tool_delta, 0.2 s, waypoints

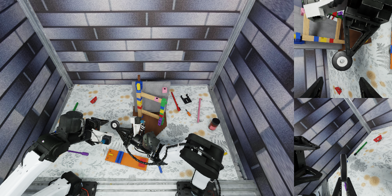R -141 673 353, -87 -8 49, 33 65 69, 9. L -196 624 339, 56 60 57, -15 75 -64, 60. Camera 875, 0 77 64, 100 0 0

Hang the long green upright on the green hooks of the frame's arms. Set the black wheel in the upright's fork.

R496517500486500506491 L494498498502497487501
